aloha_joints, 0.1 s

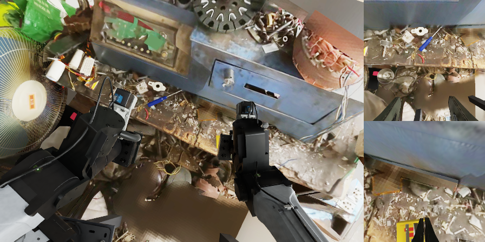R joints 19 84 30 1 6 11, 318 -140 36, 60 10 -79, 11 -99 -4, 4. L joints -29 62 42 -36 -9 -13, 259 118 138, 57 -13 -81, -23 -97 0, 63. Camera 135 -30 708, 28 5 -96, 16 -99 0
[-0.506, 1.075, 0.737, -0.628, -0.162, -0.228, 0.68, 0.325, 1.463, 0.526, 0.013, 0.097, 0.200, 0.04]

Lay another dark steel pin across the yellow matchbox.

[-0.506, 1.075, 0.737, -0.628, -0.162, -0.228, 0.69, 0.326, 1.499, 0.526, 0.013, 0.094, 0.203, 0.01]
